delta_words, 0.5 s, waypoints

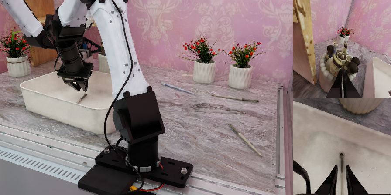R -218 336 883, 8 90 43, 98 0 -19, 21. L -183 247 1074, 99 16 2, 7 -30 -95, 4. Camera 378, 0 39 92, 100 0 0

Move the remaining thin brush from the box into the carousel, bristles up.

R left 1 down 29 near 1 tipnear 1 open 1 L left 1 down 14 near 2 tipnear 2 tipleft 1 open 1
